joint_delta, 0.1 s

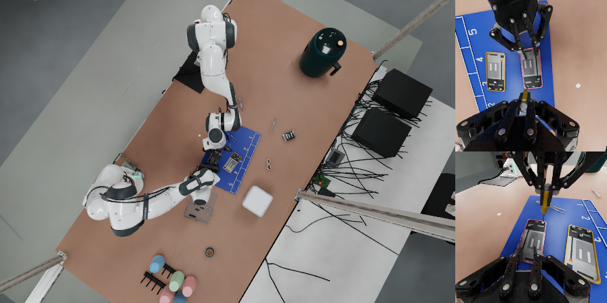R joints 1 33 34 -128 62 150 -138, 365 -105 20, -26 66 -71, 93 37 0, 30. L joints -59 28 2 -108 2 137 31, 370 9 92, 4 2 -100, -100 -2 -4, 14. Camera 513 -136 1423, -7 10 -99, 84 54 0

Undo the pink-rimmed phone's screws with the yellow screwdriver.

R500505499500502504498499 L501480500498499479501486
